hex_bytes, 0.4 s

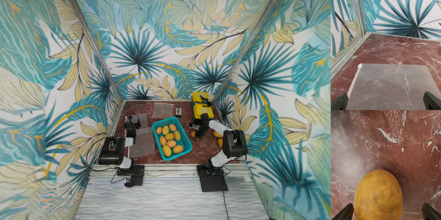R 310 856 402, -20 98 8, 43 2 90, 84. L -294 786 489, -26 30 92, 96 1 27, 93. Camera 905, 1 78 62, 100 -2 0

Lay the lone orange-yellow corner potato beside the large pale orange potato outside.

9BD607559A1579860A193800800800800800800000
